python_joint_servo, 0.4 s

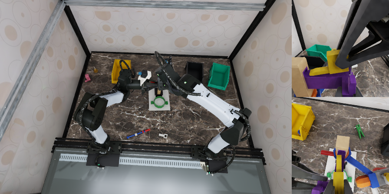R joints 52 94 95 -53 25 30, 321 -21 276, 67 17 -72, 22 -97 -2, 12. L joints -24 96 47 47 64 3, 315 12 240, 7 -100 -2, -100 -7 0, 14. Camera -156 48 978, 46 3 -89, 5 -100 0
right.servo_j([0.909, 1.645, 1.657, -0.928, 0.438, 0.521])
right.gripper.move(0.012)
left.servo_j([-0.413, 1.675, 0.812, 0.816, 1.112, 0.049])
left.gripper.move(0.014)

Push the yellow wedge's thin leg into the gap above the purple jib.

right.servo_j([0.908, 1.659, 1.670, -0.935, 0.449, 0.536])
right.gripper.move(0.000)
left.servo_j([-0.410, 1.680, 0.802, 0.826, 1.124, 0.034])
left.gripper.move(0.000)
